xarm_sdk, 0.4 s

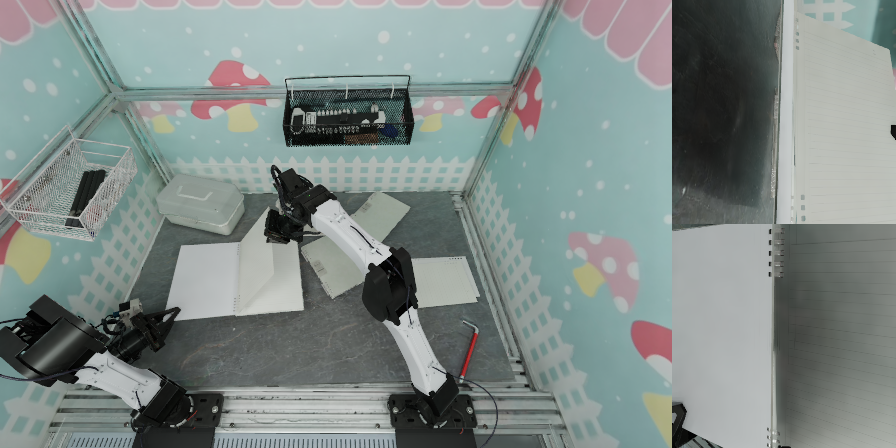R 379 108 198, 8 63 -77, 8 -77 -63, 1. L 212 355 98, 79 -58 -19, 13 -13 98, 3. Camera -130 -79 882, 64 1 -77, 0 -100 -1
right.set_servo_cartesian([379.0, 108.2, 198.0, -140.8, -6.5, 0.7])
right.set_gripper_position(11)
left.set_servo_cartesian([211.8, 354.5, 97.8, 100.7, -1.7, 53.5])
left.set_gripper_position(23)

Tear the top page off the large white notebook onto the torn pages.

right.set_servo_cartesian([419.2, 43.8, 236.8, -143.5, -14.2, -3.6])
right.set_gripper_position(0)
left.set_servo_cartesian([211.9, 391.3, 64.9, 111.6, -19.8, 49.4])
left.set_gripper_position(0)
